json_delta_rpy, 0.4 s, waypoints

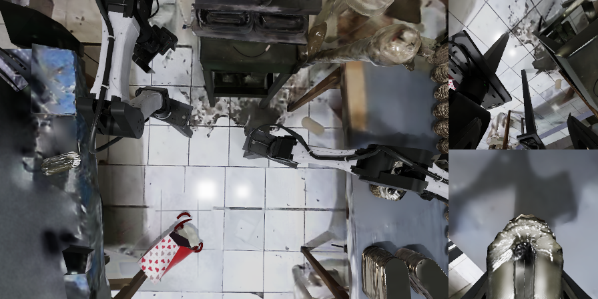R 55 -673 103, 25 -4 -97, -33 -94 -4, 67. L 130 239 169, 3 -11 -99, 92 -38 7, 91. Camera -122 -42 860, 7 0 -100, 34 -94 3

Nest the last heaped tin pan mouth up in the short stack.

{"right": {"position": {"x": 1.1, "y": -2.3, "z": -5.6}, "rotation": {"roll": -1.2, "pitch": 0.7, "yaw": 0.4}, "grip": 0.28}, "left": {"position": {"x": -9.8, "y": 13.7, "z": -3.6}, "rotation": {"roll": 3.5, "pitch": 0.1, "yaw": -1.0}, "grip": 1.00}}
